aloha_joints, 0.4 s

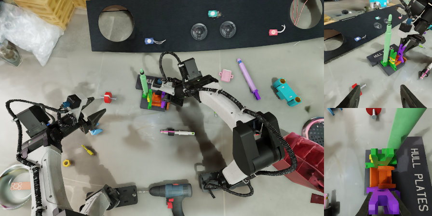R joints 15 104 69 -31 -32 -50, 370 -36 101, 20 61 -77, 95 -31 0, 27. L joints 25 77 53 -33 66 55, 323 211 224, 58 -74 -34, -79 -62 0, 59. Camera 87 17 829, 30 -5 -95, -15 -99 0
[0.437, 1.346, 0.923, -0.582, 1.156, 0.964, 0.63, 0.266, 1.811, 1.208, -0.539, -0.563, -0.867, 0.29]

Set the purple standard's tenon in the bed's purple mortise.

[0.437, 1.345, 0.923, -0.582, 1.156, 0.964, 0.63, 0.264, 1.836, 1.199, -0.562, -0.543, -0.868, 0.00]
